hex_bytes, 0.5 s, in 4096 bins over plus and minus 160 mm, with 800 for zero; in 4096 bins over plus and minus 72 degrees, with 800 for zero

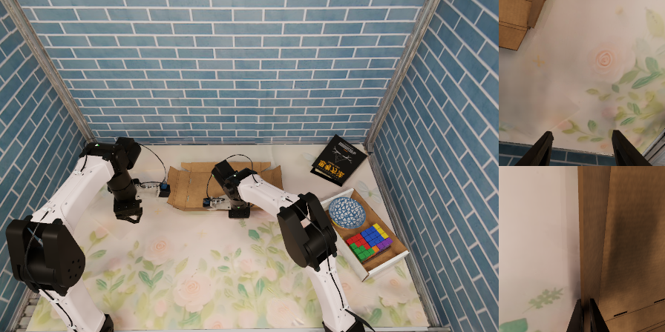R -29 860 521, 0 96 27, -1 -27 96, 8. L -331 745 443, -1 100 -2, 26 -2 -97, 58. Camera 895, 0 77 64, 100 0 0

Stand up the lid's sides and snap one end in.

91340072C8B97F57FFFBDCE464AA917E87FD95B788
